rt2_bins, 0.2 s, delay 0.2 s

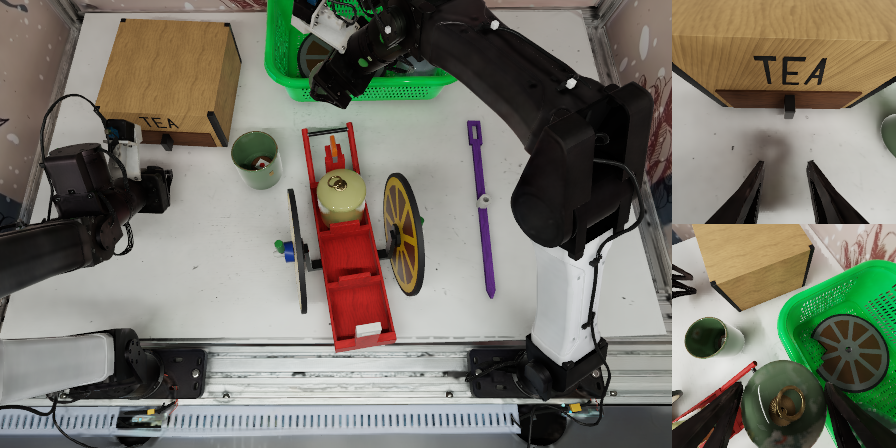R 454 10 155, 26 54 -80, 89 -46 -2, 80. L 331 323 41, 72 -6 -69, -6 -100 3, 41. Camera -1 0 700, 34 0 -94, 0 -100 0

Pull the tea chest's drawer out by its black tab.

0 128 128 128 128 128 128 55 128 128 128 127 128 128 137
